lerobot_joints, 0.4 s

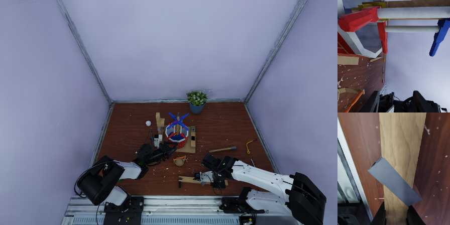R joints 51 70 36 -56 -1 -35, 102 -176 42, -1 0 -100, 100 -7 -1, 26. L joints -35 87 17 61 28 -86, 258 35 151, 47 -88 -12, 6 -10 99, 50. Camera -104 50 895, 64 3 -77, 1 -100 -3
{"right_j1.pos": 50.9, "right_j2.pos": 70.1, "right_j3.pos": 36.0, "right_j4.pos": -55.6, "right_j5.pos": -0.9, "right_j6.pos": -34.8, "right_grip.pos": 28, "left_j1.pos": -34.6, "left_j2.pos": 86.7, "left_j3.pos": 17.4, "left_j4.pos": 60.8, "left_j5.pos": 27.7, "left_j6.pos": -86.2, "left_grip.pos": 54}

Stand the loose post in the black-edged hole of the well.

{"right_j1.pos": 50.6, "right_j2.pos": 69.3, "right_j3.pos": 37.2, "right_j4.pos": -57.4, "right_j5.pos": -0.8, "right_j6.pos": -35.6, "right_grip.pos": 0, "left_j1.pos": -34.6, "left_j2.pos": 86.7, "left_j3.pos": 17.4, "left_j4.pos": 60.8, "left_j5.pos": 27.7, "left_j6.pos": -86.2, "left_grip.pos": 54}
